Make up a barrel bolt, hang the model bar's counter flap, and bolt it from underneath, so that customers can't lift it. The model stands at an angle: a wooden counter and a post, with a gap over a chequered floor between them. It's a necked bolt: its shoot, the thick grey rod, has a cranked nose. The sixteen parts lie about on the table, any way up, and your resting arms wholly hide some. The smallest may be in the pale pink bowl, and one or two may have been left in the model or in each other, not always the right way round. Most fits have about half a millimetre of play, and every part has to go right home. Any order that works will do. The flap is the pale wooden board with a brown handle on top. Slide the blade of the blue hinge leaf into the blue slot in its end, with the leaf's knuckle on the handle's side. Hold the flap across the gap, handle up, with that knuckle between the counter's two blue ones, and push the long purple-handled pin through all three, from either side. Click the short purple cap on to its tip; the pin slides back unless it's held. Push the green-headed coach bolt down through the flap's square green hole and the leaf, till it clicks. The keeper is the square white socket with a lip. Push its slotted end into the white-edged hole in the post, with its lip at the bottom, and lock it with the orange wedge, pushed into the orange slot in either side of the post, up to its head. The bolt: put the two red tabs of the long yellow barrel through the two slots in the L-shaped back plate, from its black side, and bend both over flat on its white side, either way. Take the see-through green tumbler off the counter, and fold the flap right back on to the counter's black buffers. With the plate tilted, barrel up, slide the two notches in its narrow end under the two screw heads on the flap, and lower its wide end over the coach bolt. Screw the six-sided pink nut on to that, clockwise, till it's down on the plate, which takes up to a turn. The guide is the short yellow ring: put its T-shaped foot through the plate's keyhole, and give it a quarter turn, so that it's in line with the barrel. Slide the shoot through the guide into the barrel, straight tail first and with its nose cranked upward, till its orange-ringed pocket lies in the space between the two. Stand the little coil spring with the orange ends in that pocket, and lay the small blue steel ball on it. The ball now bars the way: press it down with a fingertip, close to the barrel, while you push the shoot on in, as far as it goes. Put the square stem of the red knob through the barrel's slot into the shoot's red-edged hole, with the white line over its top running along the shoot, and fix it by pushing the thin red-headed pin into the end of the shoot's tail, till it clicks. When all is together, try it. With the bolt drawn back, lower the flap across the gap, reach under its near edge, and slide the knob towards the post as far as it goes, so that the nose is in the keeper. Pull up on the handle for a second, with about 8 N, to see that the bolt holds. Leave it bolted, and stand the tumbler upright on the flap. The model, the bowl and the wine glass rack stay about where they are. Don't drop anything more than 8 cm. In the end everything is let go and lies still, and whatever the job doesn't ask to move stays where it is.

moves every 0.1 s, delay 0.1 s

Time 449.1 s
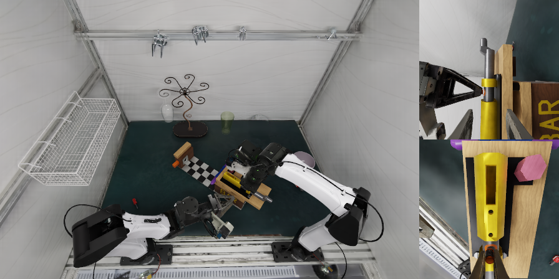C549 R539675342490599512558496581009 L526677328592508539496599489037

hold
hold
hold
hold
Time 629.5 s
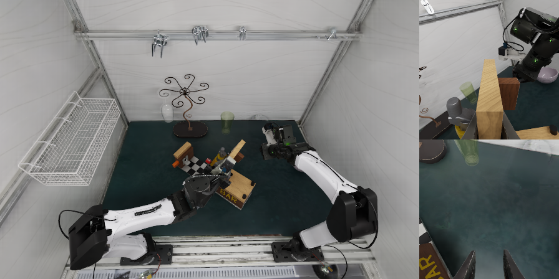C549 R566678391483577561596500528031 L519646356555499583580529447018

L477500515488504487500
L477502515488504487500
L478504515488504487500
L478506515488504487500
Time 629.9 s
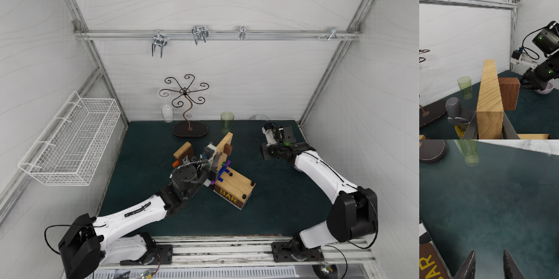C549 R566678391483577561596500528031 L509645362555500584583504445018

L478508515489503487500
L478510515488502487500
L479512515488501487500
L480514515488501487500
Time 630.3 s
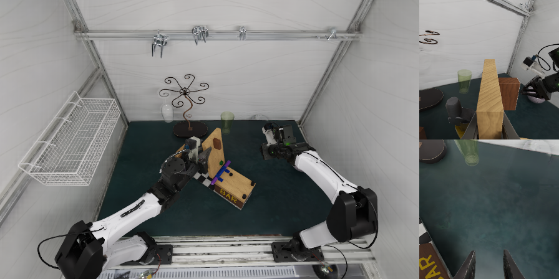C549 R566678391483577561596500528031 L499648369554501584582479447019

L480515515488501486500
L480517516488501486500
L482519516488501486500
L483521516488500486500
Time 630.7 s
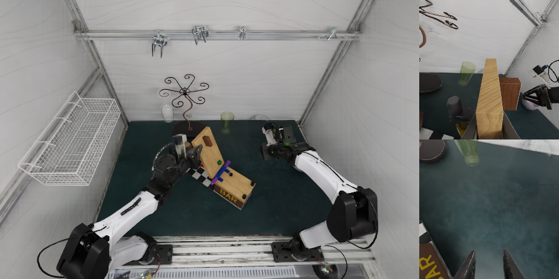C549 R566678391483577561596500528031 L490653374553504585577455454019

L483522516488500485500
L484525516487500485500
L485526516487500485500
L486529515486499484500
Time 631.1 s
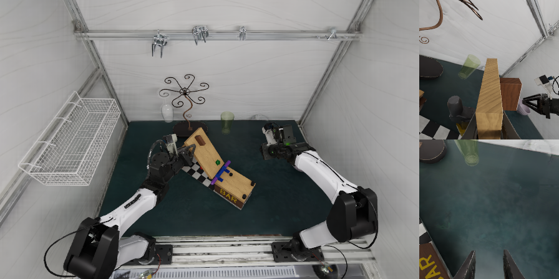C549 R566678391483577561596500528031 L483660379552507585568436464019

L486531514486499484500
L487533513486499483500
L488534513485500483500
L490536511485500483500
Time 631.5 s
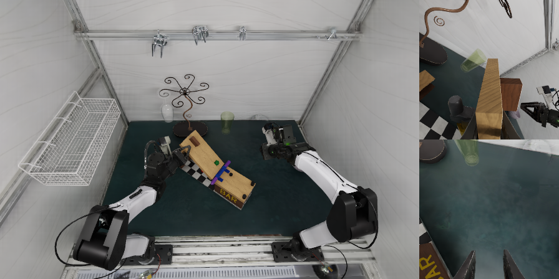C549 R566678391483577561596500528031 L478669383553510584554420475019

L492537510485500483500
L493538508485500483500
L495539507484500483500
L497539506485500483500
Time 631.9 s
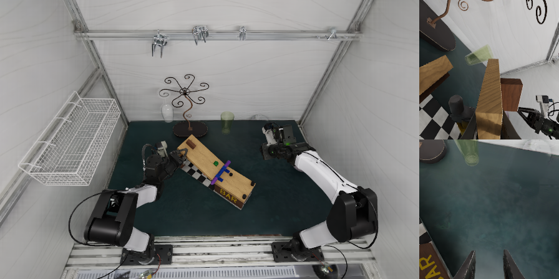C549 R566678391483577561596500528031 L474679386554512583537408489020

L499537504486500484500
L500528502489500489500
L502522501492500492507
L503519501493501493500
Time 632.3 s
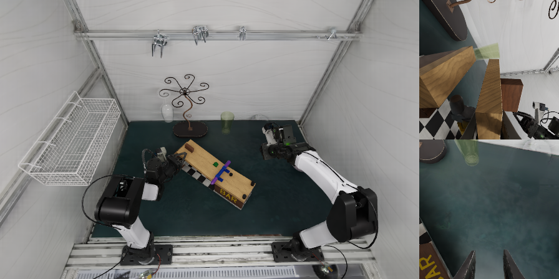C549 R566678391483577561596500528031 L473688387556514582523403501020

L503520500493501492500
L503519500493501493500
L503513499496501495500
L504512500496501496500
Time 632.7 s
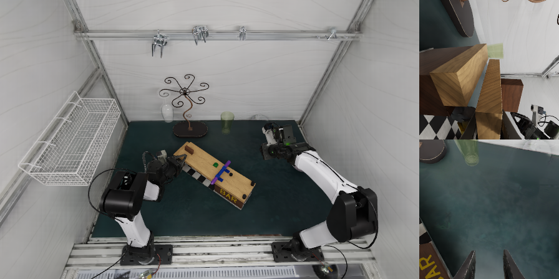C549 R566678391483577561596500528031 L473693387557514581515401507020

L504512500496501496500
L504514500495501496500
L504517499494501495500
L504519499493501495500
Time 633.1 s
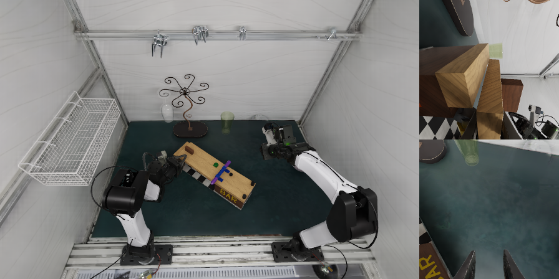C549 R566678391483577561596500528031 L473694387557513581512401507020

L504518499493501495500
L504512498496502497500
L503509498497502498500
L503507498498501499500
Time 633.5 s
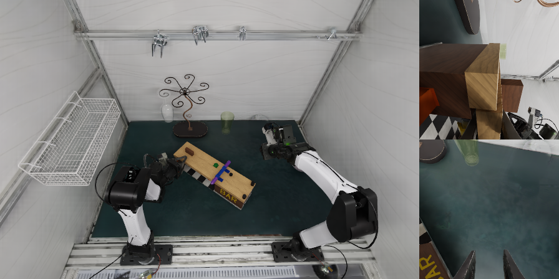C549 R566678391483577561596500528031 L473697387558514581508401512020

L503507498
L503507498
L503507498
L503507498497502499500
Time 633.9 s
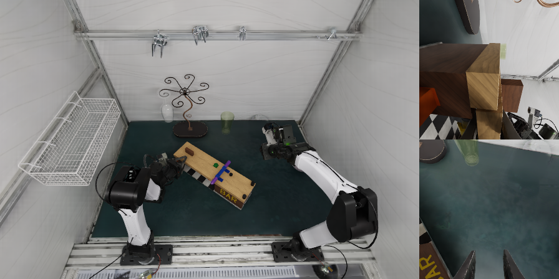C549 R566678391483577561596500528031 L473697387558514581507401511020

L503506499497502500500
L503506499497501500500
L503506499
L503506499
L503506499
L503506499
L502506499
L501506499
L501505499
L501505499
L500505499
L500505500
L500505500
L500505499
L500505499
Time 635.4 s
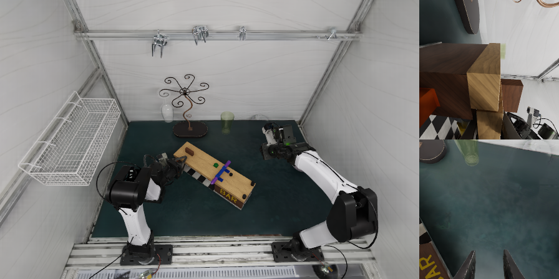C549 R566678391483577561596500528031 L473697387558513581507401511020

L500505499
L500505499
L500502500499500500514
L500500500500500500514
L500496501503500501509
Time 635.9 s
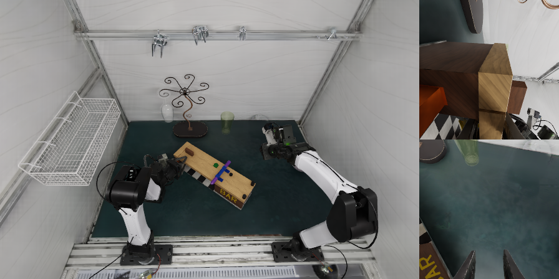C549 R566678391483577561596500528031 L474699387558516580504402517033

L500492501506500502500
L500492501507501503500
L500492500507501503500
L493492492507501503500
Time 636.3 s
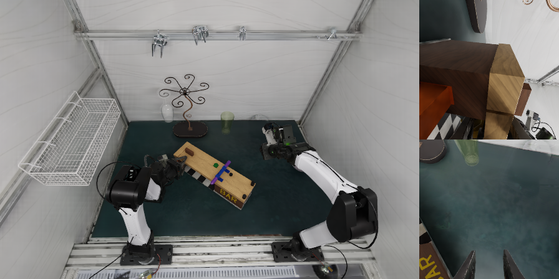C549 R566678391483577561596500528031 L474699387558516580503402518034

L487492483507500504500
L485494474506501503500
L484496468504501502500
L499505461496502497500
L514516454489504493500
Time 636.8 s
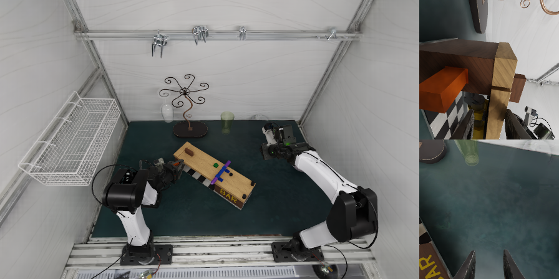C549 R566678391483577561596500528031 L470700381557516581502402519034

L534517457489507496500
L547508466496508500500
L555500474504509507500
L554499476508509511500
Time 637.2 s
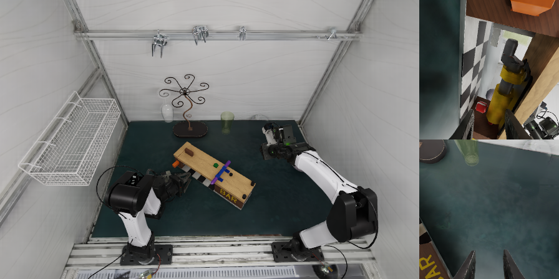C549 R566678391483577561596500528031 L482708366565527571501406535034

L551499475511509515494
L549498474514509517494
L530492487514504512488
L511489500513500507488
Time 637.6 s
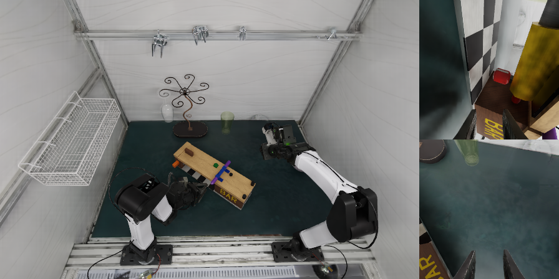C549 R566678391483577561596500528031 L502712354572535560518407533027

L496488509511496504488
L496486509510497502489
L498485507510499501491
L499483506510500500494
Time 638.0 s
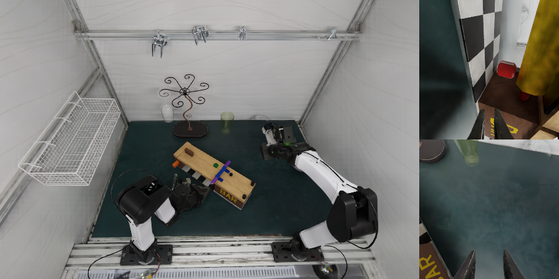C549 R566678391483577561596500528031 L503714354569538562523408531008

L500484505509501499495
L501486504507500498500
L500491502504500498500
L500495501
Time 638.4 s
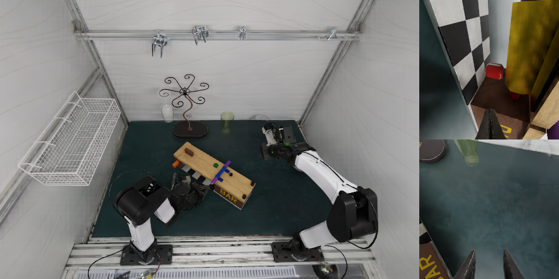C549 R566678391483577561596500528031 L503711355569534564523406525000

L500498500
L499500499500500500504
hold
L500502498
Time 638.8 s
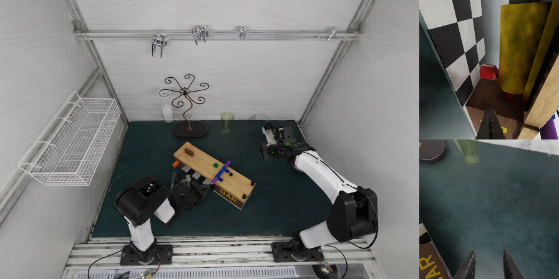C549 R566678391483577561596500528031 L503709356569532565522405523000

L500502499
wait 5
L506504506
L512507513500498500500
L518509519
L519511522500497500500
L518508519
L515507516
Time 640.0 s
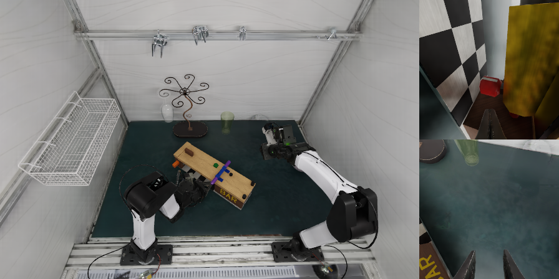C549 R566678391483577561596500528031 L507712362568532566523405523000

L507506513
L500505511
L495505509
L494504509
